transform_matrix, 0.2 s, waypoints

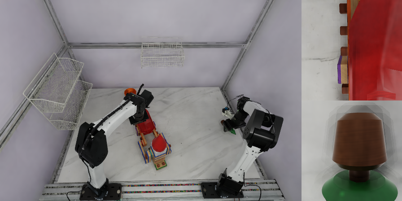R 338 -468 36, -2 -1 -100, 27 -96 1, 73. L 330 126 153, 23 8 -97, 36 -93 1, 28. Camera -127 62 878, 65 -1 -76, -2 -100 0
right matrix: 0.964 0.266 -0.016 0.338 0.265 -0.964 -0.010 -0.468 -0.018 0.006 -1.000 0.036; gripper: 0.073
left matrix: 0.903 0.362 0.230 0.330 0.353 -0.932 0.080 0.126 0.244 0.009 -0.970 0.153; gripper: 0.028

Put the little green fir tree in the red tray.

right matrix: 0.964 0.266 0.001 0.343 0.266 -0.964 -0.017 -0.467 -0.004 0.017 -1.000 0.035
left matrix: 0.904 0.362 0.229 0.330 0.353 -0.932 0.081 0.125 0.243 0.008 -0.970 0.153
